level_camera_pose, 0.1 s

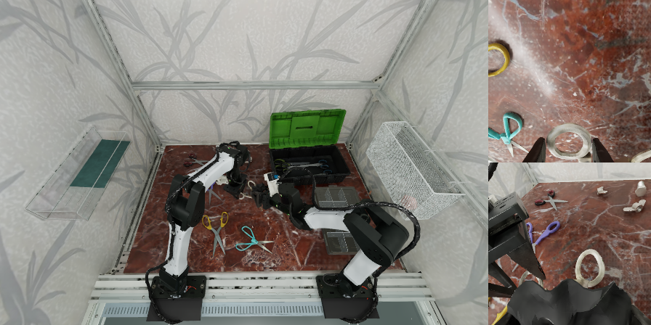R 56 756 456, -63 39 67, 78 31 54, 77. L -34 785 458, 14 99 -9, 46 2 89, 34. Camera 879, -1 77 63, 100 1 0
R514689364437539567578531554077 L492696364514599491546502589034

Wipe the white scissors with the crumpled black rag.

R520692360440543567579518559036 L492696364515598491546501589000
